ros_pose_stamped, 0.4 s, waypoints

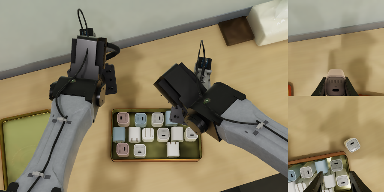R 292 -129 93, 30 -15 -94, -45 -90 0, 47. L 435 70 94, 49 -8 -87, -16 -99 0, 29. Camera 111 41 838, 31 -9 -95, -28 -96 0
right_pose: {position: {x: 0.2923, y: -0.1293, z: 0.0931}, orientation: {x: 0.959, y: -0.226, z: 0.167, w: 0.037}}
right_gripper: {position: 0.0465}
left_pose: {position: {x: 0.4350, y: 0.0703, z: 0.0942}, orientation: {x: 0.963, y: -0.075, z: 0.258, w: 0.020}}
left_gripper: {position: 0.0293}

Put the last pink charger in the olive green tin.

right_pose: {position: {x: 0.3121, y: -0.1610, z: 0.0970}, orientation: {x: 0.827, y: -0.535, z: 0.150, w: 0.083}}
right_gripper: {position: 0.0477}
left_pose: {position: {x: 0.3298, y: 0.0227, z: 0.1052}, orientation: {x: 0.960, y: -0.099, z: 0.260, w: 0.031}}
left_gripper: {position: 0.0187}
